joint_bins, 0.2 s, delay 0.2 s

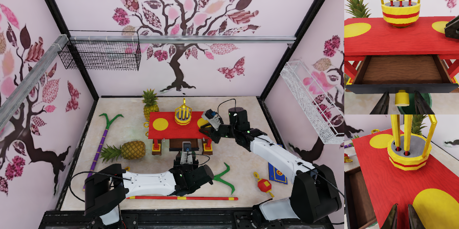R joints 18 83 56 -10 -36 -23, 348 -84 200, 43 76 -49, 87 -49 0, 17. L joints -72 96 57 -14 -64 -49, 252 3 150, 94 1 -35, 0 -100 -2, 36. Camera -118 65 880, 63 -1 -77, -1 -100 0

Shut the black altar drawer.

128 128 128 128 128 128 45 133 130 128 136 131 136 104
